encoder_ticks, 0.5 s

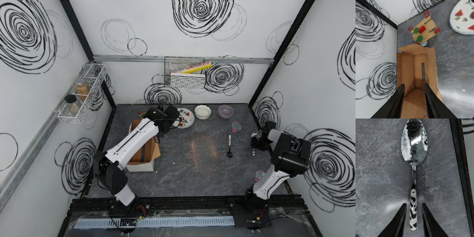R joints -27 105 61 -32 -2 -5, 333 -457 22, 24 -8 -97, -34 -94 0, 30. L joints -37 93 95 -81 -42 -25, 316 205 255, 51 44 -74, 1 -86 -50, 39. Camera -138 82 884, 64 -3 -77, -2 -100 2
1746,3242,2747,1679,2022,1989,30,1629,3102,3125,1125,1571,1763,39

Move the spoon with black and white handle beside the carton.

1746,3243,2747,1680,2023,1991,30,1828,2677,2739,1373,1702,2030,44
